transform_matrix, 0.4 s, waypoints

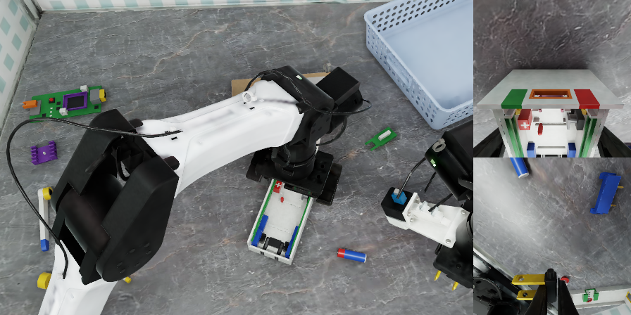R 171 -224 101, 2 -4 -100, 86 -51 4, 10. L 302 -10 36, -1 0 -100, -33 -95 0, 88. Camera -1 5 713, 47 11 -88, 6 -99 -9
right matrix: 0.514 0.857 0.024 0.171 0.857 -0.513 -0.037 -0.224 -0.020 0.039 -0.999 0.101; gripper: 0.010
left matrix: 0.945 -0.326 -0.006 0.302 -0.326 -0.945 0.000 -0.010 -0.006 0.002 -1.000 0.036; gripper: 0.088

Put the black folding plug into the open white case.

right gripper: 0.004
left matrix: 0.949 -0.316 0.000 0.305 -0.316 -0.949 0.002 -0.009 -0.001 -0.002 -1.000 0.034
